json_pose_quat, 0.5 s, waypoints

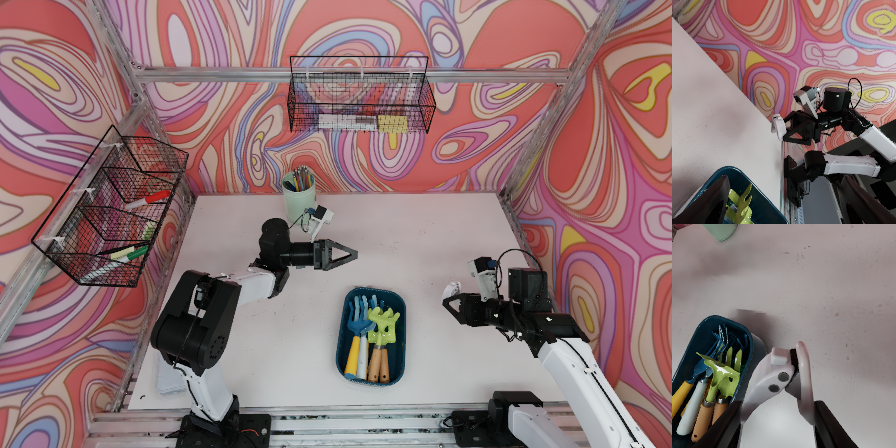R 241 -230 152, 55 47 -69, 22 -88 -42, 50. L 333 18 226, 1 -100 -1, -63 -1 78, 81. Camera -116 61 887, 63 -1 -77, -1 -100 0
{"right": {"position": [0.241, -0.230, 0.152], "rotation": [0.242, -0.919, -0.038, -0.310], "gripper": 0.050}, "left": {"position": [0.333, 0.018, 0.226], "rotation": [0.665, 0.669, -0.233, 0.236], "gripper": 0.081}}

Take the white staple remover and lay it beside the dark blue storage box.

{"right": {"position": [0.192, -0.334, 0.085], "rotation": [0.025, -0.996, -0.075, -0.044], "gripper": 0.043}, "left": {"position": [0.333, 0.018, 0.227], "gripper": 0.082}}
